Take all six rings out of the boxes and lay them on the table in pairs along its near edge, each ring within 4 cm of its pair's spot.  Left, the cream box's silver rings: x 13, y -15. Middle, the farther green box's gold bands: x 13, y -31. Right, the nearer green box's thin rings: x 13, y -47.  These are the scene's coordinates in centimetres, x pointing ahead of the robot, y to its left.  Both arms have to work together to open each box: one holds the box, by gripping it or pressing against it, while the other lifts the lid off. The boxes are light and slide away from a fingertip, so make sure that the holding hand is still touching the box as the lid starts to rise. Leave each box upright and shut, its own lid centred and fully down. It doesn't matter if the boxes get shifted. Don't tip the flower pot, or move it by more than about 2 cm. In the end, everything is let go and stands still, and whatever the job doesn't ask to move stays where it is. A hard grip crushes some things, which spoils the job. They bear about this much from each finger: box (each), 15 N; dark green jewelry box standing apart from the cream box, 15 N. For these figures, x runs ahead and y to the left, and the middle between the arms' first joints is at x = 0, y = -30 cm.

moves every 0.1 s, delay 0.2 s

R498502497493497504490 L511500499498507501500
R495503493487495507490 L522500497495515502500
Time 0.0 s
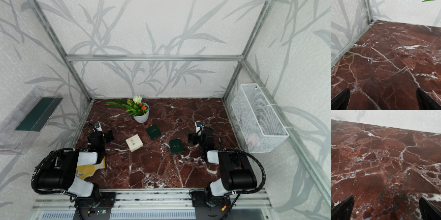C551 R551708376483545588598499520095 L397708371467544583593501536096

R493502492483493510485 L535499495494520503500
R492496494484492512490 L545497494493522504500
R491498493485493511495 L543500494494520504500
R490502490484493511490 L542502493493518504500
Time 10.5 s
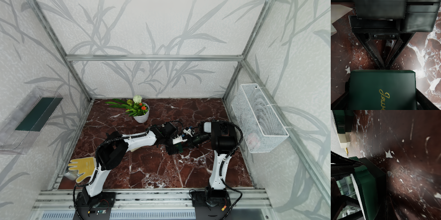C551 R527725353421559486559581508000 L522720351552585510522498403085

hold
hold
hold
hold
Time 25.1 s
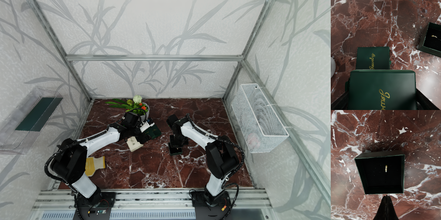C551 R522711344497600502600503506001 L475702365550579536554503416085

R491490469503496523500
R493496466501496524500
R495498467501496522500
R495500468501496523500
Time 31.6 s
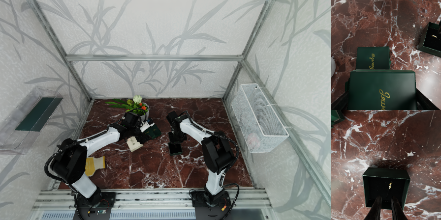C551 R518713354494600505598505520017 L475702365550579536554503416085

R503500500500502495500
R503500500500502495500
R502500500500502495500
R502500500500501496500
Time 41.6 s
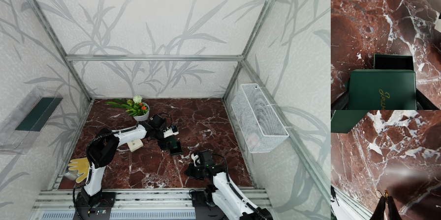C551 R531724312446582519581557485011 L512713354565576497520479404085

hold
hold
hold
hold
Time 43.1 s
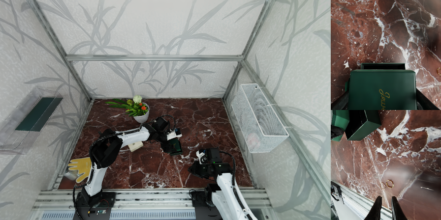C551 R536713313446581523580558486016 L518714350566575493516477404085

R494488501496504499500 L505502503502499502500
R501494504497506499500 L505503503503498503500
R502495504499505499540 L505503502504498505500
R501495503499503499540 L503505501505498507500
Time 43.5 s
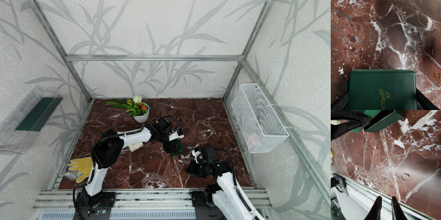C551 R530708311443580518580559489016 L521714349567574493516477404085

R501495503500503499540 L502506501505498508500
R501494504500502499539 L499508501505498509500
R501495503500502499530 L497510502505498510500
R501496502500501499511 L496510502505498511500
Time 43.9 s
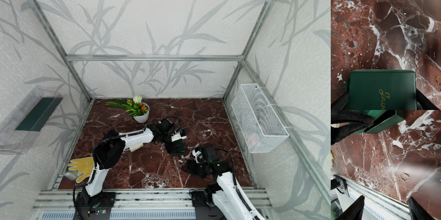C551 R530708311444581519580559487075 L524713348565576496516481403085

L496510502506498511500
L495510502506498511500
L494511502506498511500
L494512502507498511500
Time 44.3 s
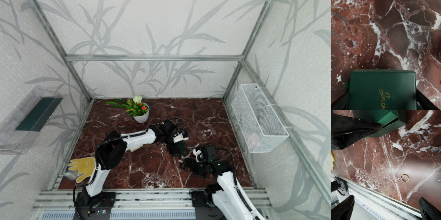C551 R531707312445581520580558486094 L525715348560580499518486403085

L494513503507499511500
L494514503507499512500
L493513504507499511500
L491510505506499509500
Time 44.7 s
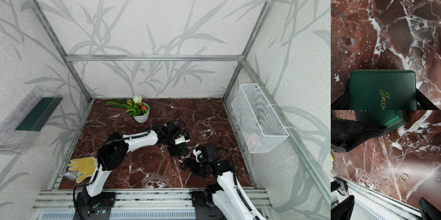C551 R531707312445581520580558485094 L526717347554584503519491402085

L489506506504500507500
L490504506503500506500
L491503505503500505500
L493503504503500505500
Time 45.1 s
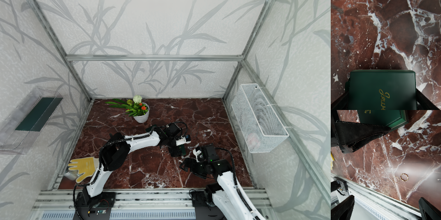C551 R531707312445581520580558485094 L526719347550586506520495402085

L492504504503500505500
L492504505502500504500
L494503504502500504500
L496502502
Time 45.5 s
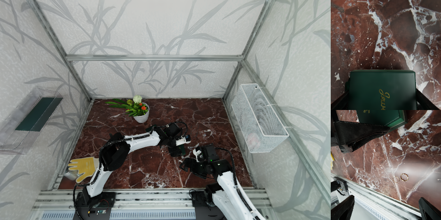C551 R531707312445581520580558485094 L525719347549587506520496402085

L498501501
L499501500
hold
hold
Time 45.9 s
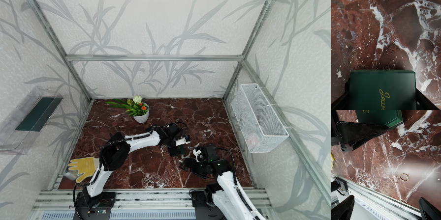C551 R531707312445581520580558485094 L524719348546588508519498402085

L500499500500499500514
L500498500500499500511
L500496500500500499507
L501493501
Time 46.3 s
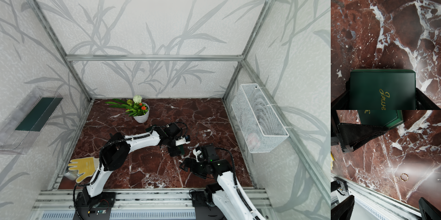C551 R531707312445581520580558485094 L524720348546589508520499402092

L502486501
L504480501
L504470501
L502465500
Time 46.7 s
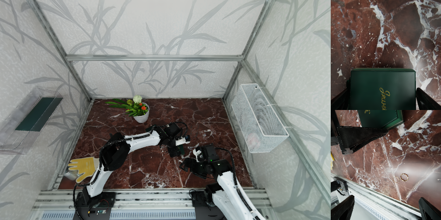C551 R531707312445581520580558485094 L524719348545589508520499402095

L498461497
L494458495
L481459490496495497500
L469458487493491494500
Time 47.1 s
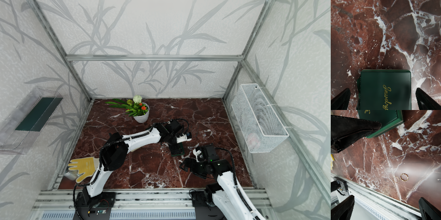C551 R531707312445581520580558485094 L525713349545589508520498402095

L470463488493490492500
L465470489491487491500
L465479489489485490500
L469485487489486491500
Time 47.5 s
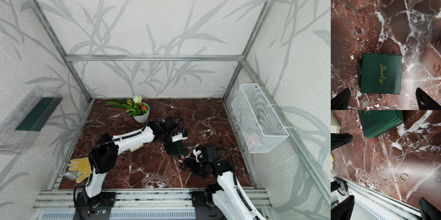C551 R531707312445581520580558485094 L516704346545589507526494403095

R495498507503498498500 L470481488489485489491
R490496514506495495500 L471477489489484486491
R490496518507495494500 L473478490490486487495
R486494529510496493500 L472478491490485487490
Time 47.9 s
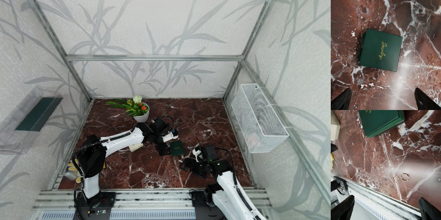C551 R530707312445582518581557487094 L504704342547588504539483409089

R483493537511497493500 L472480491491485487490
R481492538511497493500 L472484489490486488494
R478492541512498494500 L471485491490486488490
R476492541512498494500 L473485493491486488490
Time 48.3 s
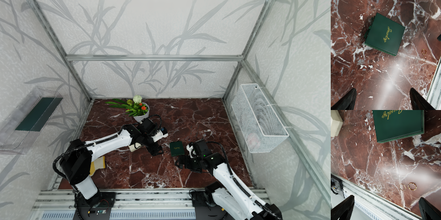C551 R524706318449584517585552498094 L493701339552585503550472418077

R473490542513497494500 L470487491490486488495
R482492533510499496500 L481488493493491490500
R481493531510499496500 L481489494493491489490
R478495530510499495500 L478492494492490489490
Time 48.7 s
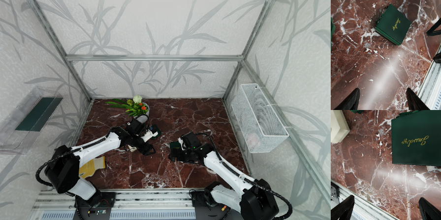C551 R515704328453586520588547507094 L482699337557582504560462429068

R470495534511497494500 L469495492490488490494
R479496528509499496500 L479492494493491491500
R479496528510499495500 L480492494493492491490
R476496527510498494500 L477496492491491490490
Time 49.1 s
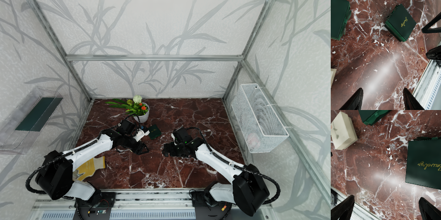C551 R507702335455586524589543515094 L473699337561579505565454440058

R467497530510496493500 L468500493489488490495
R477498524509498495500 L478498492491492492500
R478499523509498495500 L480498493491493491490
R475499523510497494500 L479500495491492491490
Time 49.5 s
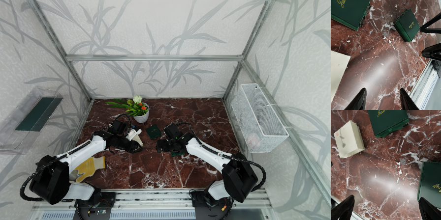C551 R497701342458586527590537521094 L464700338564576507569446451049

R465500526511495493500 L470503497489489490494
R475501520509496494500 L480502494492493492500
R476502519509497494500 L483503495492494491490
R474502519509497493500 L482507496492494491490
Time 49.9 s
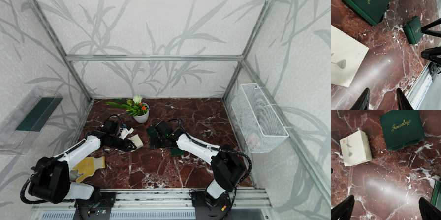C551 R487701347460586531591532527094 L455701340567574509571439465039

R465502521510495492500 L474511500490491490495
R476504515508496493500 L482509497491494492500
R479507513508496492500 L486509498492494491490
R477508513508497491500 L486509501492493491490
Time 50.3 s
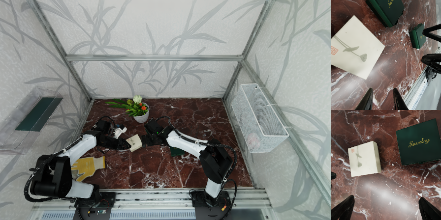C551 R476701352461585535590527534094 L447704343569571511571434477029

R466508515510496491500 L480512506490490490495
R476508510507496492500 L486508504493493491500
R481509508507497491500 L489506507494494491490
R484509509507497491500 L491503510496494491490
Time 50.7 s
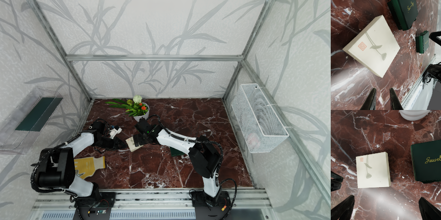C551 R465702355463584539589521541094 L440709345571569511570429491020

R481508511508497491500 L488504513496492491495
R483511507507497491500 L489504512496492492500
R490511504505498492500 L494499509498494492500
R494509505505498492500 L496497510498494492490
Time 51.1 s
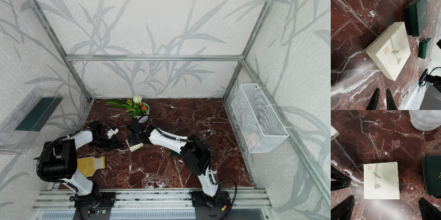C551 R456702357464583542588515546094 L435714347573567511567426502010

R497508506506499492500 L497497509497493492490
R496508506506498493500 L497498509497493492500
R497509504505498493500 L498498508497493493500
R497509504505498493500 L498497508497493493500
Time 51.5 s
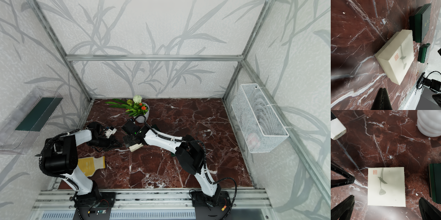C551 R452703358466583544587510549094 L433716350575565513565424507000

R497508505505499493500 L498497508497493493500
R496508505505498493500 L497497508497492493500
R499508504504499494500 L499496505497494493500
R502509503503500494500 L500494503498496494500
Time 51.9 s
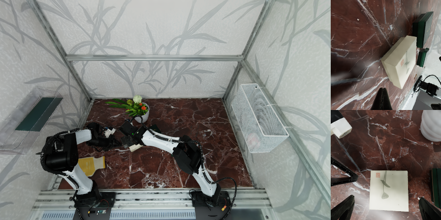C551 R449704358467582546586506551094 L431717352575564515563423513000

R505508503503501495500 L502493502499497494500
R505508504503501495500 L502493501500497495500
R505508503502501496500 L502493500500498495500
R504508503502500496500 L502493500500498495500
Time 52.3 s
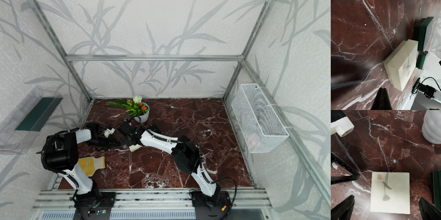C551 R448704358468582547585504552094 L430718353575564516562423516000

R504507502501500496500 L502494499500498495500
R503506501501500497500 L502496499499499497500
R502503501 L502498498
L501499498
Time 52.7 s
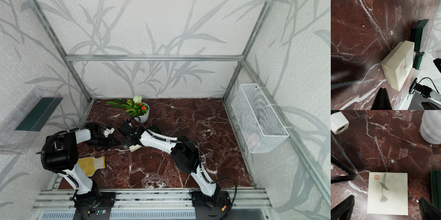C551 R449705359470582548585501552094 L431717354577561517559421517000

L501499498
L501500498
L501500498
L501500498
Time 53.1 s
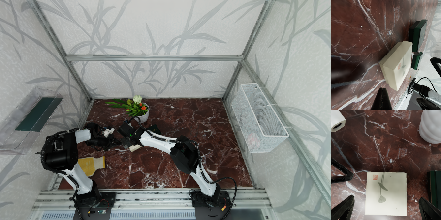C551 R449706359471582549585499552094 L431716354578560517558420518000

hold
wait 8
R500507500 L505507501
R499512501 L509512503
R499516501 L511515504
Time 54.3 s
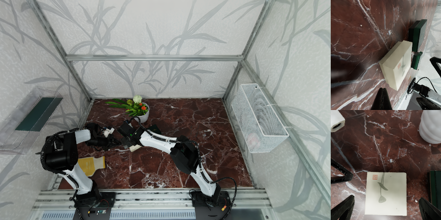C551 R449706359471582549585499552094 L431716353578560518558420518000

R499519501 L510515507
R500520501 L507515508
R499518501 L505516506
R499516502 L505516505
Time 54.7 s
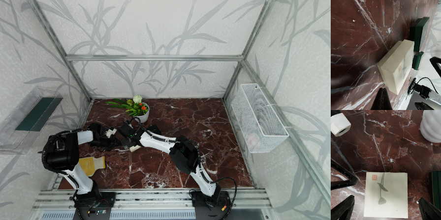C551 R449708359471582549585499552094 L434718353578560517558420517000

R498514502 L505516505
R499515502500499501500 L505516505
R499515502 L504515505500499501500
R500512501 L502513504
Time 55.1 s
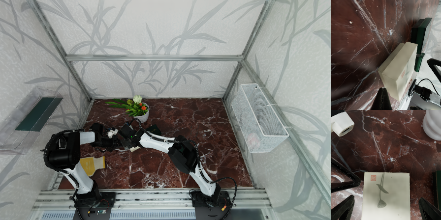C551 R449711359471582549585499552094 L436720354578560517557420518000

R500509502 L500511503
R500508501 L499509503
R500507501 L499509502
R501508501 L500509502
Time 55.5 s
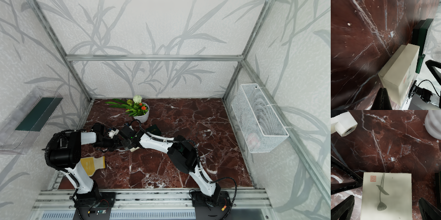C551 R449712359471582549585499553094 L437721355578559518557420518000

R501507501 L500509502
R500505501 L500508501
R500502501 L499505501
L499502501
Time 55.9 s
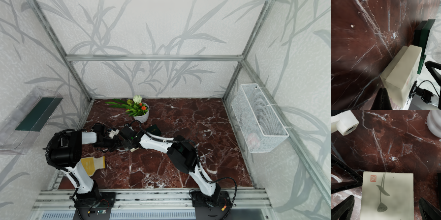C551 R449714359470582548585500553094 L437723355578560518557420518000

hold
hold
hold
R501504501 L501500501500500500508
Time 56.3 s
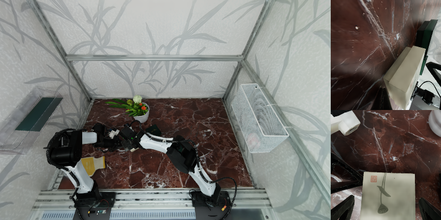C551 R448715359470582548584500553094 L437724355578560518558420518000

R501509501500501500500 L502500503
R501513501 L503501503
R501515501 L503501503
R500511502 L502500503
R499508502 L502500503
R499506503 L503500502
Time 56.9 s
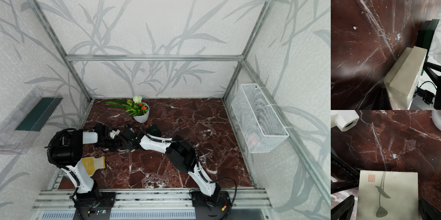C551 R449718359470583548584500553094 L438724355578561518558421518000

R499505502 L502500502
R500504502 L502501502
R500503502 L502501501
R501501502 L503501502
